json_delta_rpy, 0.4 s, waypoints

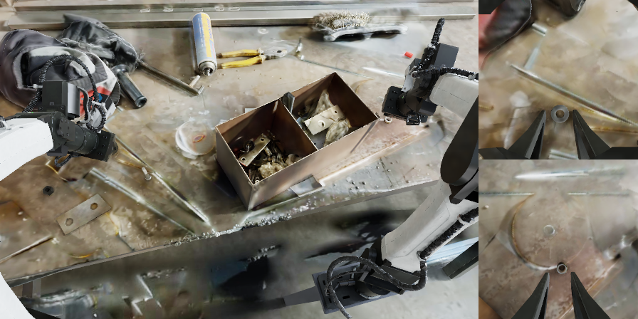R 374 -542 48, 38 -24 -89, -52 -85 0, 31. L 446 204 14, 34 -20 -92, -48 -88 1, 40. Camera 3 -6 700, 43 -14 -89, -23 -97 4

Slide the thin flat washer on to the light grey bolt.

{"right": {"position": {"x": 0.1, "y": 0.2, "z": 0.2}, "rotation": {"roll": 0.2, "pitch": -0.4, "yaw": 0.4}}, "left": {"position": {"x": -1.5, "y": -0.1, "z": -0.6}, "rotation": {"roll": -0.1, "pitch": 0.0, "yaw": 0.0}, "grip": 0.34}}
